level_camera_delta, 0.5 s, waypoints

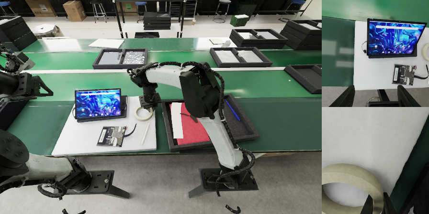R -55 550 417, -1 100 -1, 96 1 28, 15. L -423 323 313, 10 89 44, 98 -15 10, 59. Camera 588, 0 78 62, 100 0 0

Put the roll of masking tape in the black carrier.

R566434492500478500485 L500500500500500500501
